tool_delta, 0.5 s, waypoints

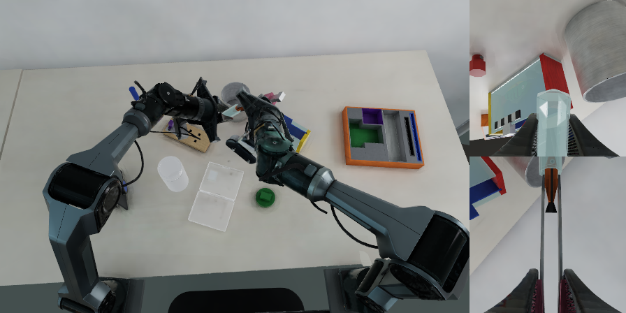R 59 605 387, -1 54 84, -69 -62 38, 20. L -29 728 429, 62 74 27, -19 -20 96, 22. Camera 860, -1 92 39, 100 1 0

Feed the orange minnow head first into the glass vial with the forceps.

R504499503501500499496 L500500500500500500478
